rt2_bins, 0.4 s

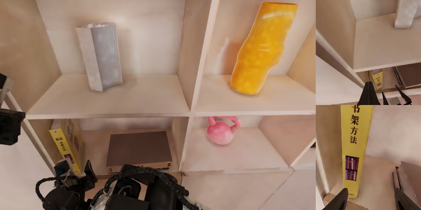R 287 239 108, 97 23 -10, 25 -95 20, 71. L 258 305 386, 91 -2 -42, -9 -98 -15, 0. Camera -75 -16 663, 80 -7 -60, -6 -100 3

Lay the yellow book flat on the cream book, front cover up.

0 128 142 126 149 126 127 66 129 128 127 128 129 128 255
